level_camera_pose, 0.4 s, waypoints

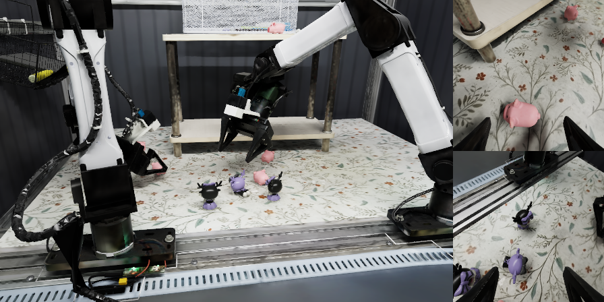R 20 268 668, -50 66 -56, -80 -10 59, 76. L -189 328 736, 63 58 52, 66 -4 -75, 85. Camera 364, 0 37 93, 100 0 0
R505567417450566444420490559076 L453582434563558552566496425085

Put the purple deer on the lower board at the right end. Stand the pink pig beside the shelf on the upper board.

R507572415456567441419499559077 L454578436567551554564499423086
